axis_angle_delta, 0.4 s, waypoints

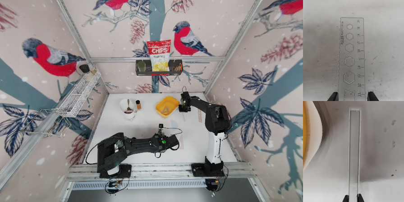R 468 -239 32, 25 -3 -97, -3 -100 2, 10. L 201 1 69, 57 -4 -82, -7 -100 0, 31. Camera -52 62 798, 65 0 -76, -1 -100 -1

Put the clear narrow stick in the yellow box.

right position: 1.0 0.2 3.7; rotation: 0.12 -0.99 -0.03 5.1; gripper: 0.3
left position: 0.0 -0.1 0.1; rotation: -0.85 -0.33 -0.41 0.3; gripper: 2.0
